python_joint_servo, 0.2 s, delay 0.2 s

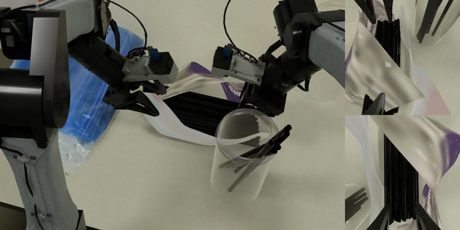R joints 26 123 100 -57 -25 -63, 377 34 89, -3 46 -89, 100 4 -2, 37. L joints 14 106 72 -65 45 107, 322 191 103, 7 -71 -70, -100 -4 -6, 48. Camera -122 10 752, 54 18 -82, 31 -95 0
right.servo_j([0.452, 2.144, 1.751, -0.988, -0.437, -1.103])
right.gripper.move(0.037)
left.servo_j([0.250, 1.856, 1.265, -1.133, 0.780, 1.868])
left.gripper.move(0.048)

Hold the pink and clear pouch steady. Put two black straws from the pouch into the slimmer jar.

right.servo_j([0.452, 2.148, 1.751, -0.979, -0.438, -1.102])
right.gripper.move(0.036)
left.servo_j([0.241, 1.862, 1.224, -1.078, 0.779, 1.854])
